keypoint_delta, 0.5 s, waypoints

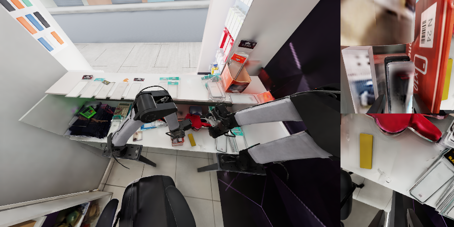R 252 612 230, -5 99 12, 93 0 36, 30. L 34 730 262, 14 98 15, 98 -16 12, 34. Camera 803, -4 84 54, 100 5 0

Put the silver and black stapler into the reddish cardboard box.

R500500500504500501496500498 L470427499499502494490501494
